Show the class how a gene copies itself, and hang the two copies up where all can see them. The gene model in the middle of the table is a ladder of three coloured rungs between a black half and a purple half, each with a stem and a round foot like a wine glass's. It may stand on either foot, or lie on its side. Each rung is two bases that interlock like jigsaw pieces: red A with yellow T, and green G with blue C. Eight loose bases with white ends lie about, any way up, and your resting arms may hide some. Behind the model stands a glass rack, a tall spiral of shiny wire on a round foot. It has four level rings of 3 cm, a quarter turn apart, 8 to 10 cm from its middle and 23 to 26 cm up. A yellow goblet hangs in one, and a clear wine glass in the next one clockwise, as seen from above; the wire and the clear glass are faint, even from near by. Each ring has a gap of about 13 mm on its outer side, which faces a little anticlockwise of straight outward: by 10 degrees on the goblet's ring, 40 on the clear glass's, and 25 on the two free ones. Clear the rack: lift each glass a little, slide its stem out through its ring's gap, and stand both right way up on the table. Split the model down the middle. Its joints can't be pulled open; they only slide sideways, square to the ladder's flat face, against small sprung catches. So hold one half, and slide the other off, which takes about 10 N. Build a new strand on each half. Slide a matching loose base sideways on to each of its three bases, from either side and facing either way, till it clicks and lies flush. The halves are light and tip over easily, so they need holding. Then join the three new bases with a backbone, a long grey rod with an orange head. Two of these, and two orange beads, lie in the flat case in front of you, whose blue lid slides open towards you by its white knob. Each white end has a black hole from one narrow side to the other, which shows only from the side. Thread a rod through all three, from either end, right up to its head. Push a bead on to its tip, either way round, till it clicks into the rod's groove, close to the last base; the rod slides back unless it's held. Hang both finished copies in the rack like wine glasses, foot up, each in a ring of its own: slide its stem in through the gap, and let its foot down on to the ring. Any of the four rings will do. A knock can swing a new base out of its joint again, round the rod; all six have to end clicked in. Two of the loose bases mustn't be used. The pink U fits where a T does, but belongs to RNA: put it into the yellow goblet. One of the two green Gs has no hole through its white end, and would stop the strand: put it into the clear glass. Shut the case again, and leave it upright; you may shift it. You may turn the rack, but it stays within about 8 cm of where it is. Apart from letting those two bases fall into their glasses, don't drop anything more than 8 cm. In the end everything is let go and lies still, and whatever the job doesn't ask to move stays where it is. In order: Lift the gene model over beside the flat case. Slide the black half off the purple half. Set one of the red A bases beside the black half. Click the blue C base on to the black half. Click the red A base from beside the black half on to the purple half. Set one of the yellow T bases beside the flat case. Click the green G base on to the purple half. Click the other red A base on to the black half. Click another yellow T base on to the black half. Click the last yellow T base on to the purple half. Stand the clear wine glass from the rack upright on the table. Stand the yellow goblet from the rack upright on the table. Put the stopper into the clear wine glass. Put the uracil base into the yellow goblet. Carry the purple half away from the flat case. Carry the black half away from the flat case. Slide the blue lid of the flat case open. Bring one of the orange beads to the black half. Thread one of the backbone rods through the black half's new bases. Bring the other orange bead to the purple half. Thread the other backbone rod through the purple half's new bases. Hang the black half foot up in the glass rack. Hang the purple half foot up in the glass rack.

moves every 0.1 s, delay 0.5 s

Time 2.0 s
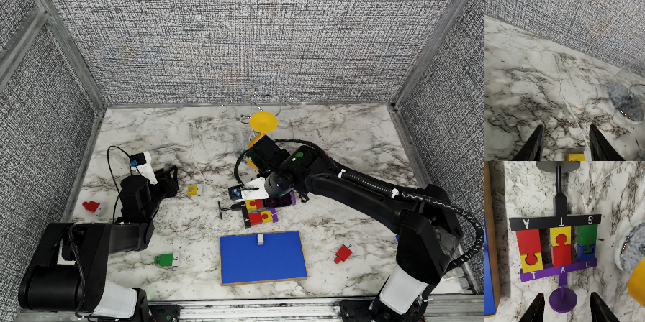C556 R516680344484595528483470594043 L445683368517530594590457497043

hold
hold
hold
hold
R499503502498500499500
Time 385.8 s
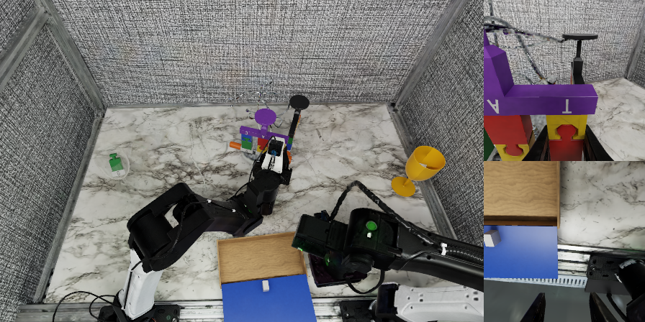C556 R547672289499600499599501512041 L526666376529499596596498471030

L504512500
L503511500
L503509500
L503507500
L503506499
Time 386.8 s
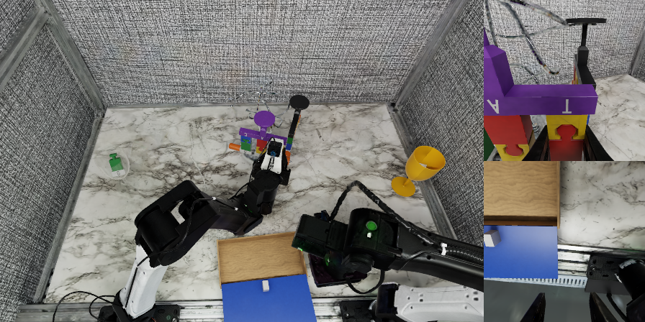C556 R547672289499600499599501512041 L526670377529500596596498471030

L502502499
L501502499
hold
hold
L500501500499500500514
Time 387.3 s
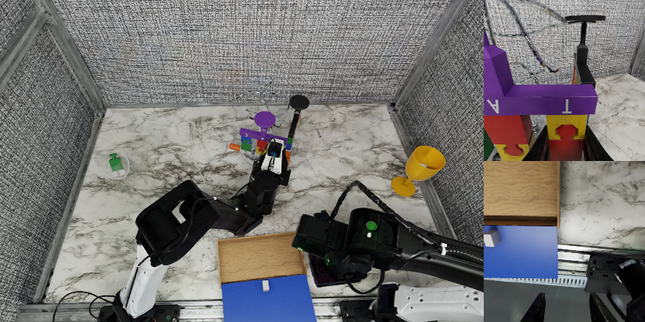C556 R547672289499600499599501512041 L526671377529500596596499471030

L500502500499500500514
L500501500499500500513
L500505500
L500507500
L500507500
L499507498
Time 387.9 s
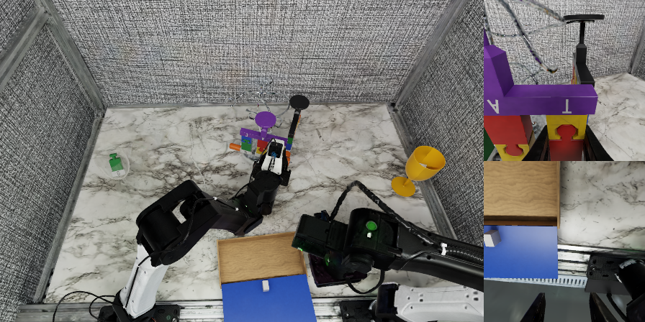C556 R547672289499600499599501512041 L527671377530500596596499470036

L499506497
L496504491
L494503485
L490503477
L489496471
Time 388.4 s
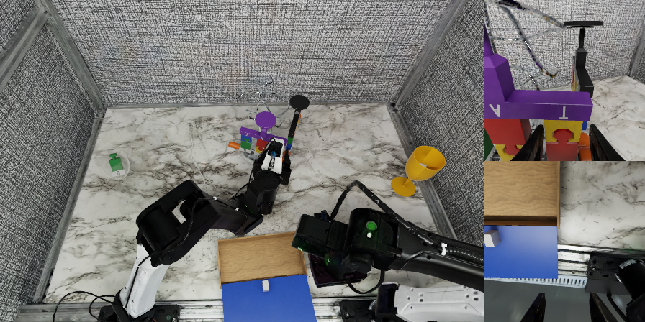C556 R547672289499600499599501512041 L527670377530499596596499470042

L488488469502499497500
L486485469503498496500
R499500500 L479488480501497499500
R498500500 L473492491498496503500
R484502502 L458496513493494510500
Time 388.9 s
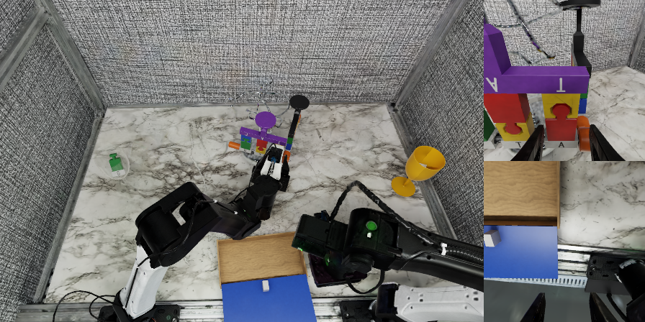C556 R547672289499600499599501512041 L526675372532504595595502468042

R471504503 L445504530487492517500
R450510504 L431514537481492523500
R435515502 L427523532476494526500
R429521500 L428526519472497524500
R430525498501502503500 L428526508470498522500
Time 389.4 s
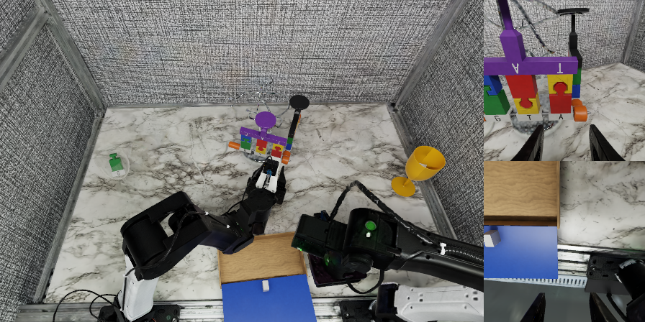C556 R546672289500600498599500512041 L520671365531505595595503469042

R447529497501503504500 L425525494468498519500
R462531497501503504500 L424524484467498516500
R480526498501503503500 L425522470465498512500
R491522498 L427519461465498509500
R498516497 L432516448465497505500
